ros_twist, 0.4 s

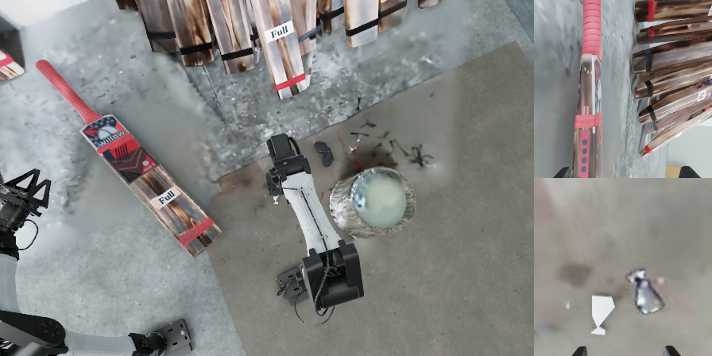R 278 -279 73, 2 2 -100, -21 -98 -2, 46. L 544 330 167, 72 -61 -32, 15 -31 94, 65. Camera 176 -181 947, 16 -7 -98, -39 -92 0

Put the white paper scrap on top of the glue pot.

right_twist: {linear: {x: -0.013, y: 0.031, z: 0.001}, angular: {x: 0.00, y: 0.04, z: -0.09}}
right_gripper: {position: 0.045}
left_twist: {linear: {x: 0.000, y: 0.000, z: 0.000}, angular: {x: 0.00, y: 0.00, z: 0.00}}
left_gripper: {position: 0.065}
